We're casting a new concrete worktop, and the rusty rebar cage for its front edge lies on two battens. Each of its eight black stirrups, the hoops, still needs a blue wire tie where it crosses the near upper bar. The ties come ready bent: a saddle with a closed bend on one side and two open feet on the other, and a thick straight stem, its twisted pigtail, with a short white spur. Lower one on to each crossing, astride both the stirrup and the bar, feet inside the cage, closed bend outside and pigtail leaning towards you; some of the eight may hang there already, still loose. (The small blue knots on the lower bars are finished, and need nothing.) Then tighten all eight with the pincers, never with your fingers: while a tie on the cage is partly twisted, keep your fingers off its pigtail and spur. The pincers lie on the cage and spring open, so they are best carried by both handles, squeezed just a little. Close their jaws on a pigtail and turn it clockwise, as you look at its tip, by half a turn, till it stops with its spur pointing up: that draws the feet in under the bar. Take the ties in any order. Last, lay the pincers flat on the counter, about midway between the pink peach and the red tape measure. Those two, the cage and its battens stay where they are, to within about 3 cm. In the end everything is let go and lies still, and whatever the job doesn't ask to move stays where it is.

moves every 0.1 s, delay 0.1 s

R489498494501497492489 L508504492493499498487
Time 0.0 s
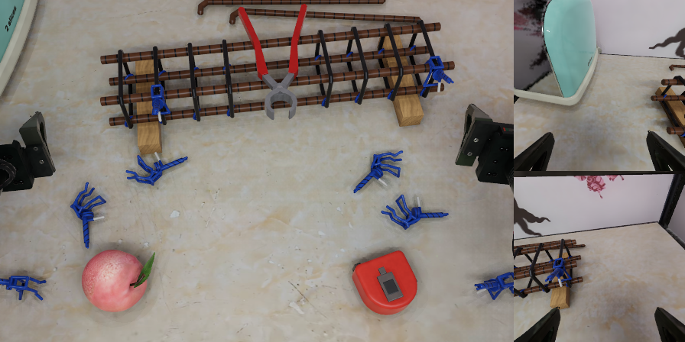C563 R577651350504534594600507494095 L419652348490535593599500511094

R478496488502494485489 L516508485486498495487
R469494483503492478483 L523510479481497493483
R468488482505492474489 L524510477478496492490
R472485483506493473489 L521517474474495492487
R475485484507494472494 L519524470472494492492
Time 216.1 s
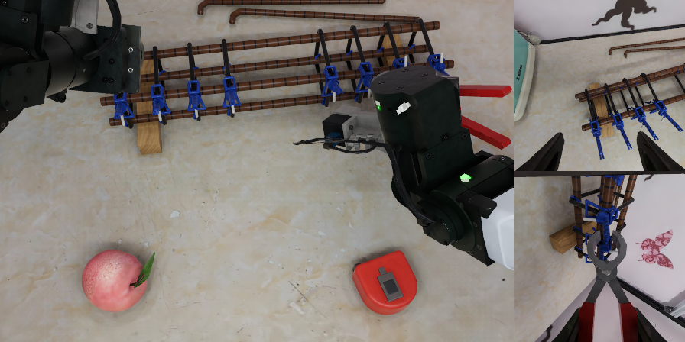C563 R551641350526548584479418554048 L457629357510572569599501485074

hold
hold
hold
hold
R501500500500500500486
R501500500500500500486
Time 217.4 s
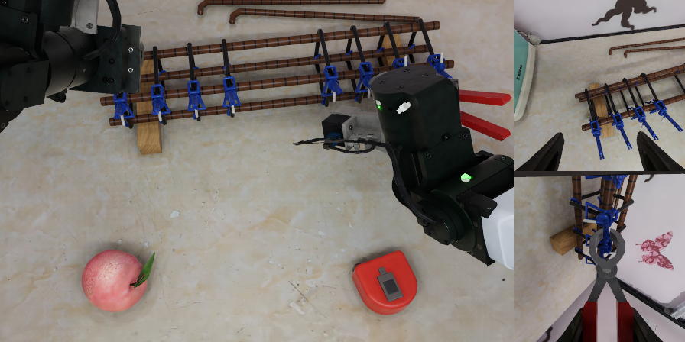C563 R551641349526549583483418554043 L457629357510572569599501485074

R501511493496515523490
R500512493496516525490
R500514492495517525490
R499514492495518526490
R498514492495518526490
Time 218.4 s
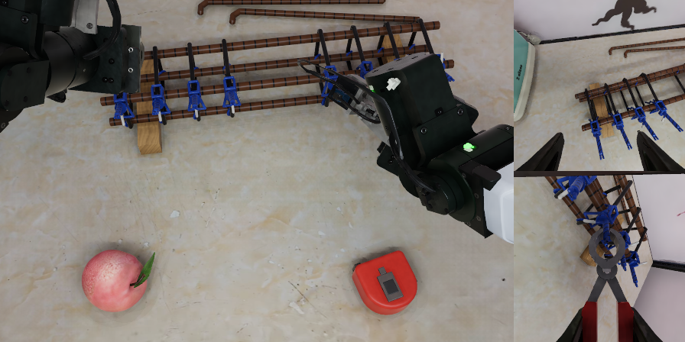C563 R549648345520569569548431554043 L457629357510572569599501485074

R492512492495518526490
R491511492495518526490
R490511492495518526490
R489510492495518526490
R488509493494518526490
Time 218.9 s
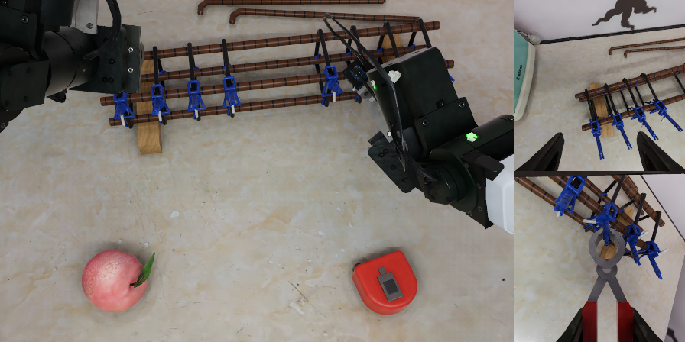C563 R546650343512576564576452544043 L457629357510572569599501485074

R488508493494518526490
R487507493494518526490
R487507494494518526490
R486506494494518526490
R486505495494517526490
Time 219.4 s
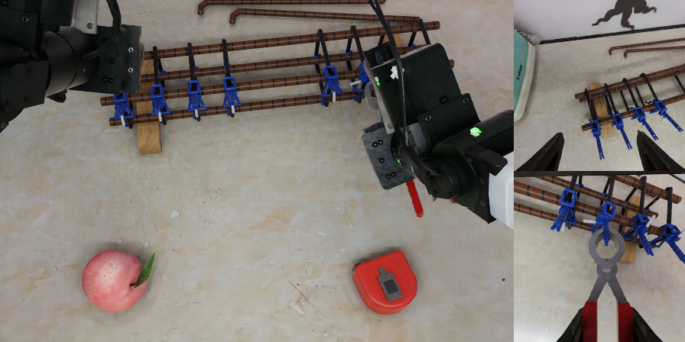C563 R542652341501581559594479528043 L457629357510572569599501485074

R486504495494517527490
R486503496494517527490
R486503496494517527490
R485502496495517527490
R485501497495517527490
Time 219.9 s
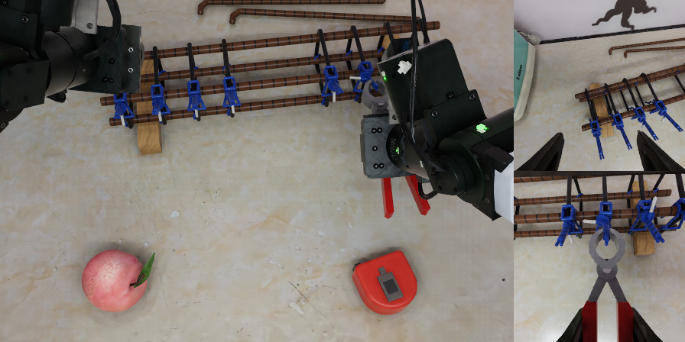C563 R537652341488582556599508509043 L457629357510572569599501485074

R486500497495517527490
R486499498495517527490
R486499499495517527490
R486498499495517527490
R487497500496517527490
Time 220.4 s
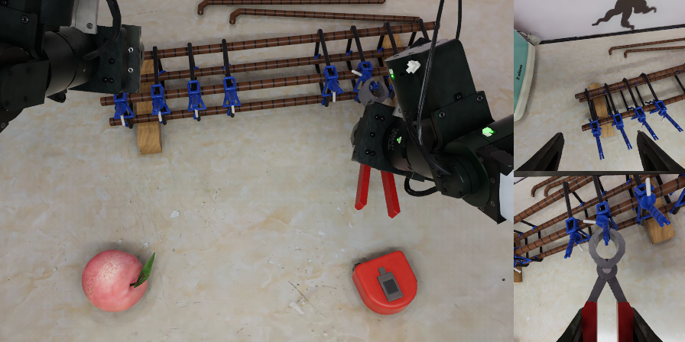C563 R533650341476579556592537488043 L457629357510572569599501485074

R487496500496516527490
R488495501496516527490
R488494501495516527490
R489494502495516527490
R489493502495516527490
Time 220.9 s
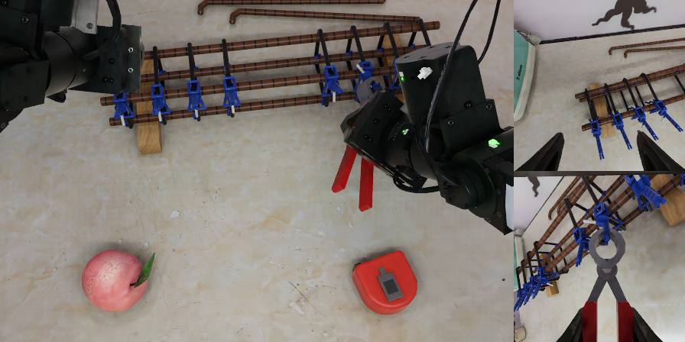C563 R529648342465572560573561469043 L457629357510572569599501485074

R490492503496516527490
R491492503496516527490
R492491504496516527490
R492491504496516527490
R493490504496516527490
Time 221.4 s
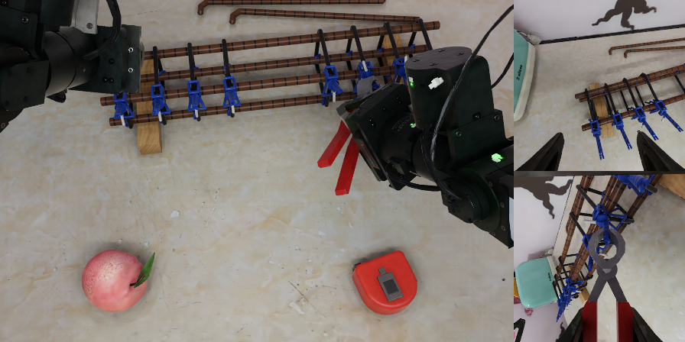C563 R526645344458563565545577454043 L457629357510572569599501485074

R494490505496516528490
R495489505496515528490
R496489505496515528490
R497489506496515527490
R498489506496515527490
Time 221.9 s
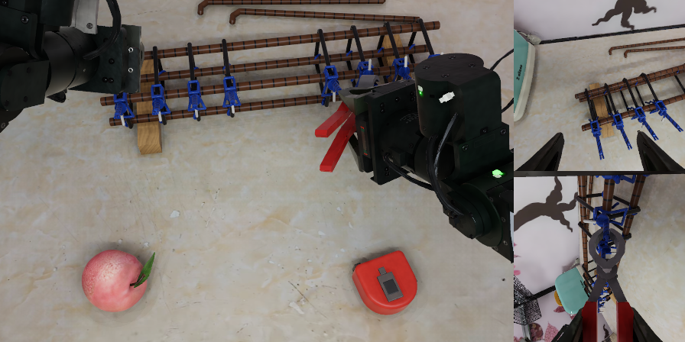C563 R525641346454552572510584446043 L457629357510572569599501485074

R499492504497511520490
R499496502498507514490
R499498500498504508514
R499500499499502505500
R499501499499501503496
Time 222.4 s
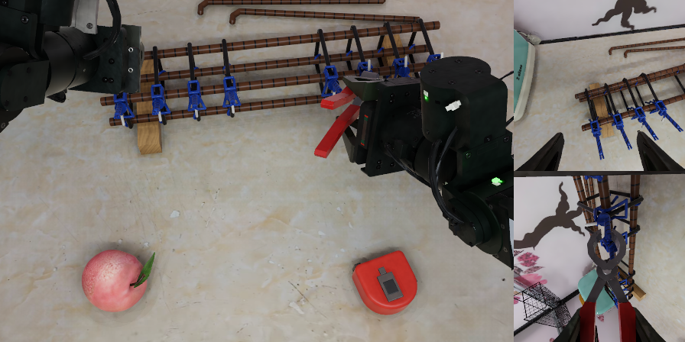C563 R525639348454547575492582444057 L457629357510572569599501485074

R499501499500500502489
R499501498500500501493
R500502498
hold
hold
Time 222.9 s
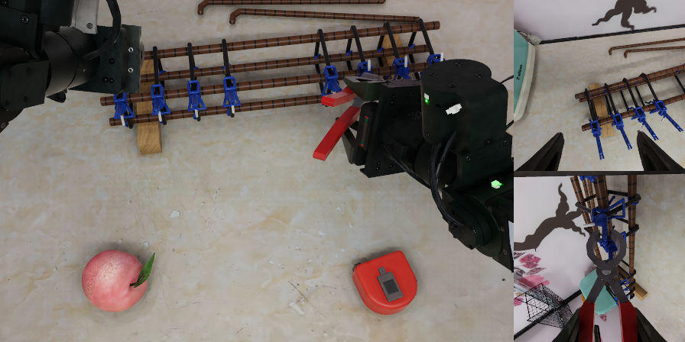C563 R525640348454546575490582443048 L457629357510572569599501485074

R500494493
R501490487
R503483477
R504479470
R502486476
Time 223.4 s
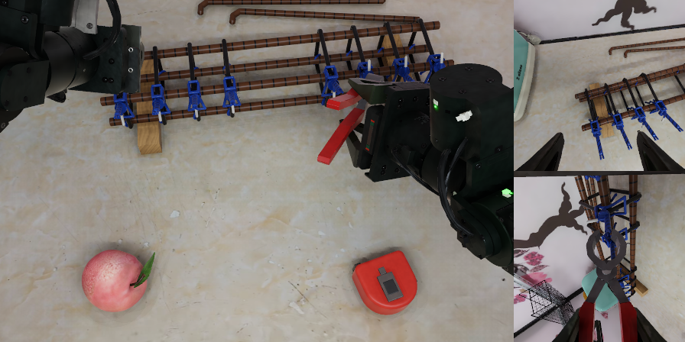C563 R526634343452543576489583446048 L457629357510572569599501485074

R502498485497500498500
R503509493495501497500
R502512495495501497500
R502509496496501497500
R501508497497501498500
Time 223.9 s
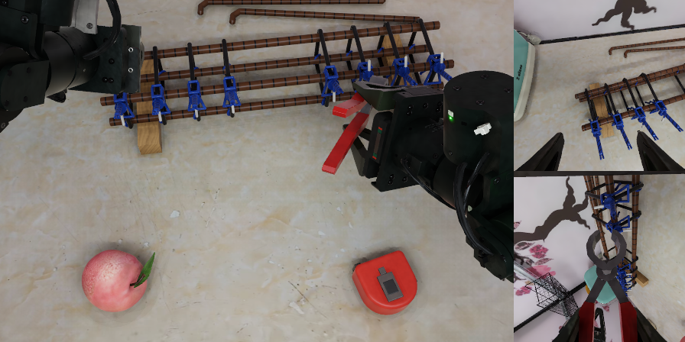C563 R526632340452544576489583445048 L457629357510572569599501485074

R501506497
R500504498
R500502499
hold
hold
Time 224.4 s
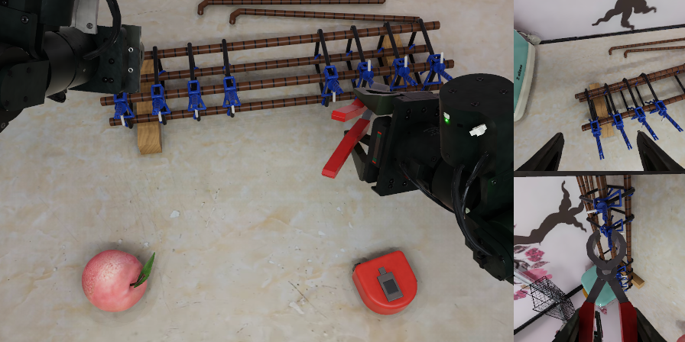C563 R527634339453546575490582443048 L457629357510572569599501485074

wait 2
R500499500512489482500
R500500500523478464500
R500500500533469448500
R500499500538464440500
R499499500541462436500
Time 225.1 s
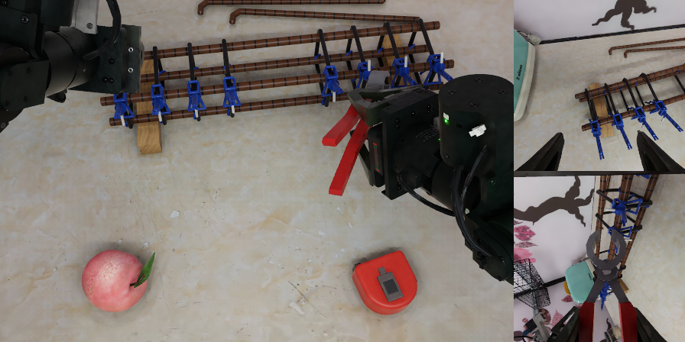C563 R526634339453546575532588466048 L457629357510572569599501485074

R499499500542461434500
R499499500543460434500
R500499501543460433500
R500499501543460433500
R500498501544460433500
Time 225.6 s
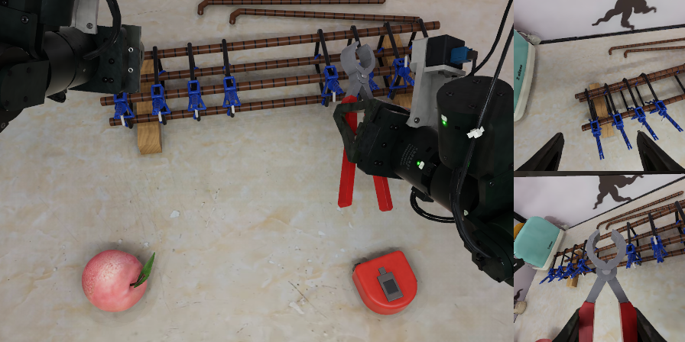C563 R526635339452547575587539531048 L457629357510572569599501485074

R500498501544460433500
R500498501544460433500
R500496502544459434500
R499495502544459434500
R499495502544459434500
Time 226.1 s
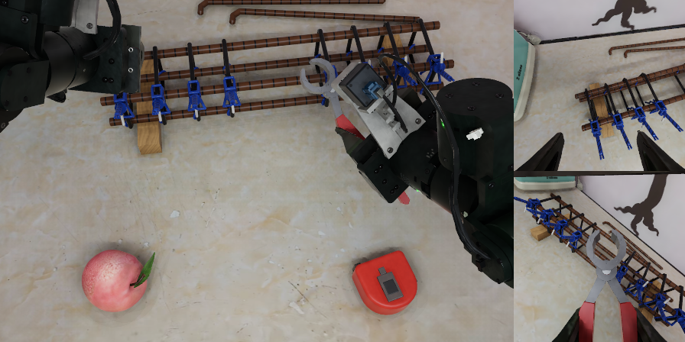C563 R527636338453548574556451567048 L457629357510572569599501485074

R500495502544460434500
R505496503531476446500
R509496504520492459500
R512496505511505470500
R516493506508512476500
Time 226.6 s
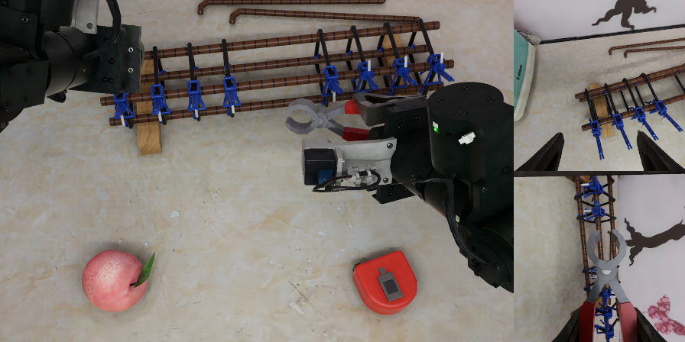C563 R528638338462551577493416553048 L457629357510572569599501485074

R519489509507516479500
R521490510506518481500
R521492510504520481500
R521495509503520481500
R522496508503521480500
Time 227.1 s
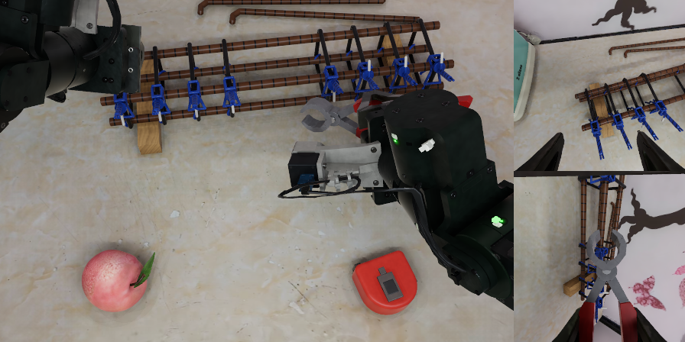C563 R533636339489553584481416550048 L457629357510572569599501485074

R523495506504521481500
R524495506504522481500
R523494505504522482500
R519493505504517487500
R514494506503512492500
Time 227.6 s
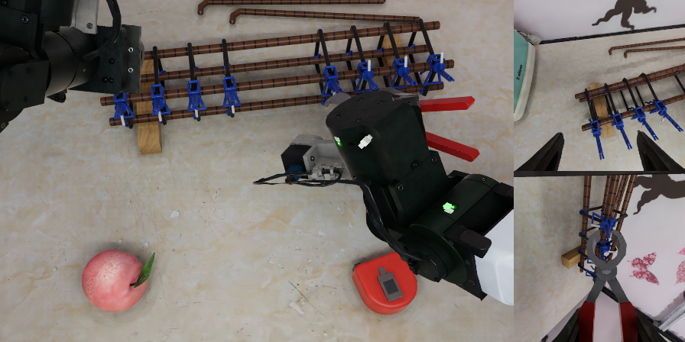C563 R538637341518549585473419553048 L457629357510572569599501485074

R510496507502508496500
R506498509502505498500
R504499511502504499500
R503498511502503499500
R503497510502503500500
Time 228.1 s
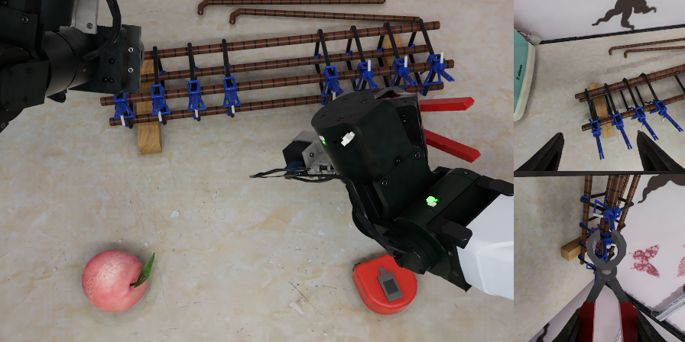C563 R539638342523548585472420553048 L457629357510572569599501485074

R504495509502503500500
R504493508502503500500
R504493508502503500500
R503493507502503500500
R503494506502502500500
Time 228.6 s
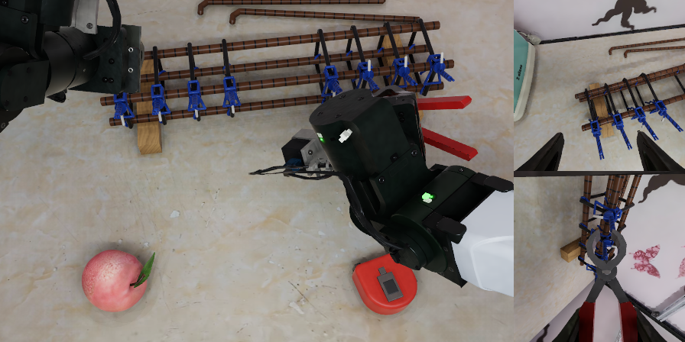C563 R539638343523548585473420553048 L457629357510572569599501485074

R503496503
R502498502
hold
hold
hold
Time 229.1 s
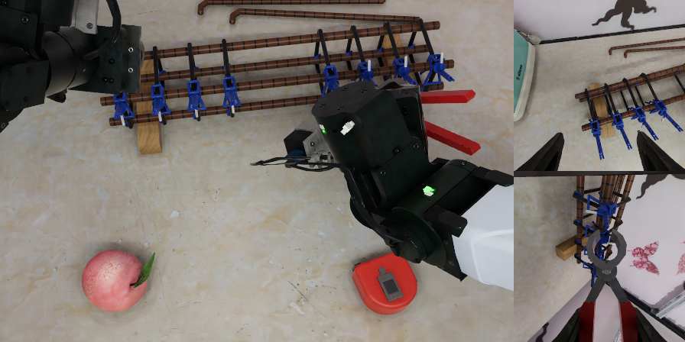C563 R540637344525547585473419552048 L457629357510572569599501485074

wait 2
R500500502
R501501504
R501501504
R500502504
R499502503
R498502503
R498502503
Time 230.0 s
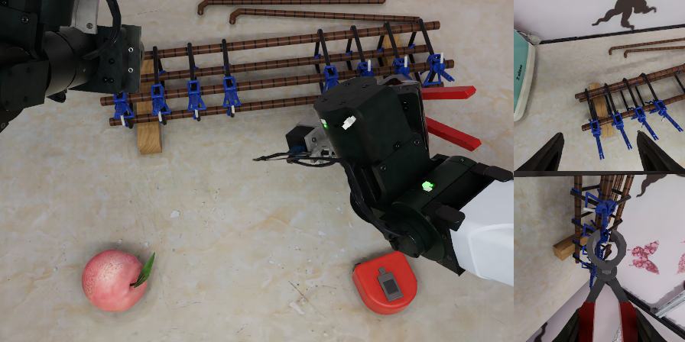C563 R540637345526546585473419552048 L457629357510572569599501485074

R497502503
R497502503
R497503503
R497503503
R497503503
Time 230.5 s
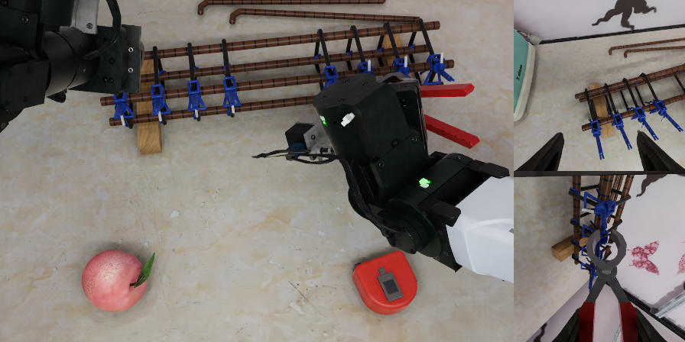C563 R540638347526546585473419552048 L457629357510572569599501485074

R497504503
R497504504
R497506505
R496507506
R496506504
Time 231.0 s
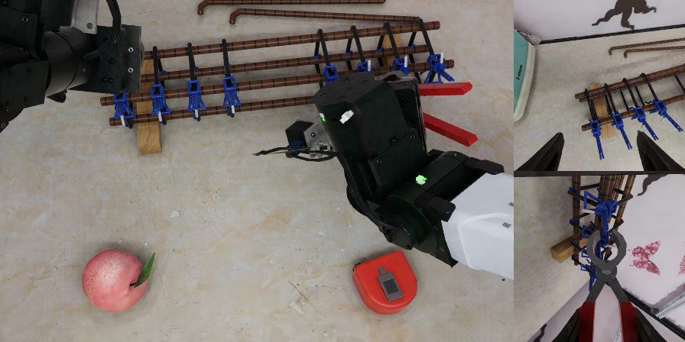C563 R541639348527546585473419552048 L457629357510572569599501485074

R495504502
R495502501
R495502500
R496502500
R496502500
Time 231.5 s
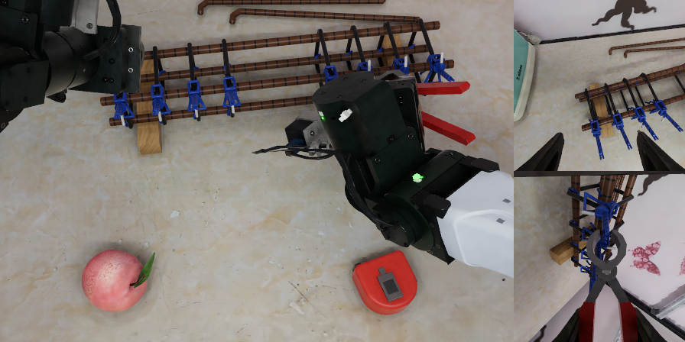C563 R540640349526546585473419552048 L457629357510572569599501485074

R496502500
R498501500
hold
hold
hold
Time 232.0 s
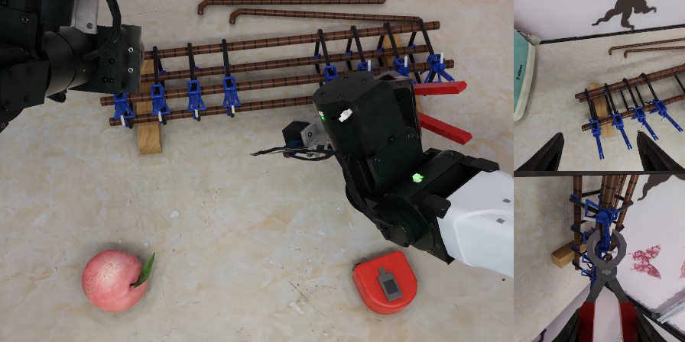C563 R539640349524547585473419552048 L457629357510572569599501485074

hold
hold
R500500500501501500486
R500500500501501500486
R501500500501501500490
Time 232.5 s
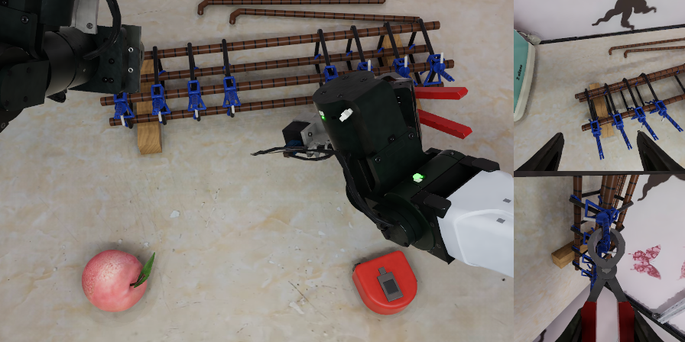C563 R539640349524547585473419552043 L457629357510572569599501485074

R501500499500501500492
R500500499500501500492
R501500499500501500492
R501503498499505507490
R501506496498510513490
R501509494497514519490
R500511493497515522490
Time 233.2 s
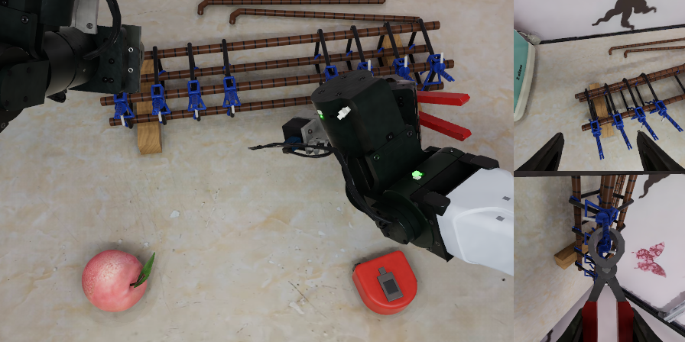C563 R540641348526550583483418555043 L457629357510572569599501485074

R500513492496516524490
R499514491496516526490
R497514491496517526490
R495514491496517527490
R494513491495517527490
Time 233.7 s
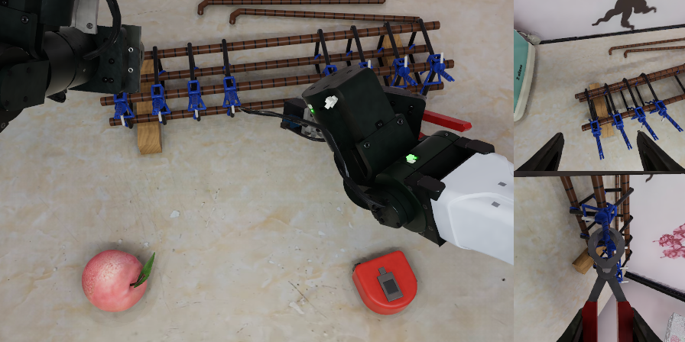C563 R539644346526559576517420557043 L457629357510572569599501485074

R494513491495517527490
R493512491495516527490
R493512491495516527490
R492512492495517527490
R491511492495517527490
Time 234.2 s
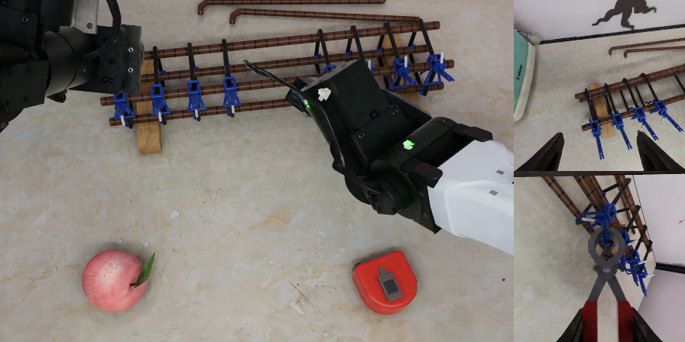C563 R537648343521569569550432553043 L457629357510572569599501485074

R491511492495517527490
R490510492495517527490
R490510492494516527490
R489509493494516527490
R488508493494516527490
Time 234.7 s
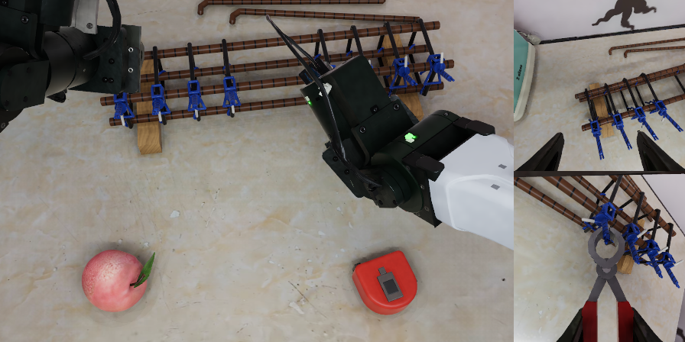C563 R534650341512576563578453542043 L457629357510572569599501485074

R488507493494516527490
R487505493494516527490
R487505494494516527490
R487504494494516527490
R486503495494516528490
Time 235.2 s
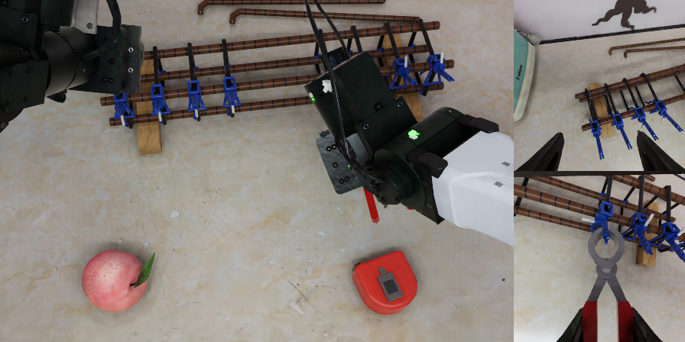C563 R530652340502581559594479526043 L457629357510572569599501485074

R486502495494516528490
R486501496494515528490
R486501496494515528490
R486500497495515528490
R486499497495516528490
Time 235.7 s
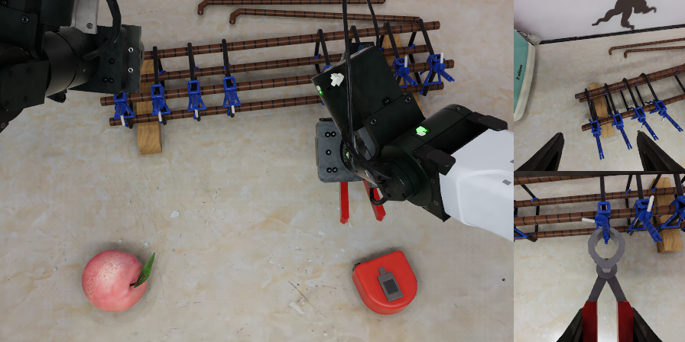C563 R525652339489582556599509507043 L457629357510572569599501485074

R486499498495516528490
R486497499496515528490
R486497499496515528490
R487496500496515528490
R487495500496515528490
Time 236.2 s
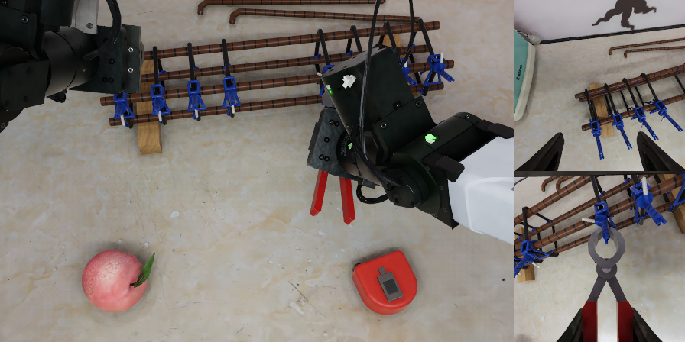C563 R521651339476579557592537486043 L457629357510572569599501485074

R487494501496515528490
R488493501496515528490
R489492502495515528490
R489491502495515528490
R490491503495515528490
